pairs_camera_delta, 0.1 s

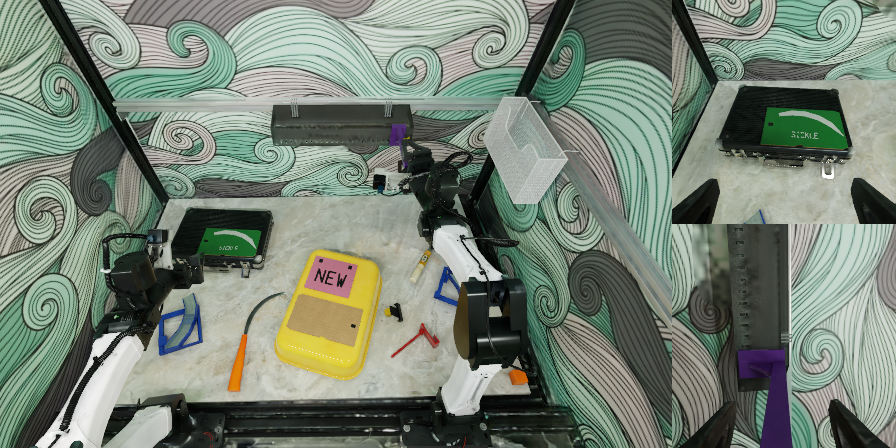R 176 -182 854, -29 -77 57, -1 -59 -81, 64. L -381 83 818, -1 -42 91, 100 0 1, 91. Camera 908, 0 -64 -77

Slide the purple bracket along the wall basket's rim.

R: position x=+2 y=-5 z=+8 rotation rx=-0.7 ry=+0.5 rz=+1.3 grip=-1 | L: position x=+0 y=+0 z=+0
